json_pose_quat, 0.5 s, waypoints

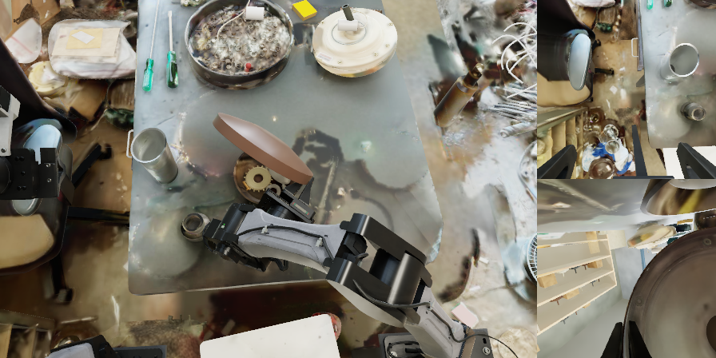R 313 -78 124, 80 -57 -20, 60 79 15, 7. L 282 357 296, 45 0 -89, -1 -100 -1, 92. Camera 6 10 885, 39 -2 -92, -5 -100 0
{"right": {"position": [0.313, -0.078, 0.124], "rotation": [0.617, 0.291, 0.717, -0.146], "gripper": 0.007}, "left": {"position": [0.282, 0.357, 0.296], "rotation": [0.003, -0.973, 0.006, -0.233], "gripper": 0.092}}

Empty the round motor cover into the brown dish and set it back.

{"right": {"position": [0.307, -0.089, 0.148], "rotation": [0.383, 0.425, 0.811, -0.118], "gripper": 0.000}, "left": {"rotation": [0.002, -0.973, 0.006, -0.232]}}
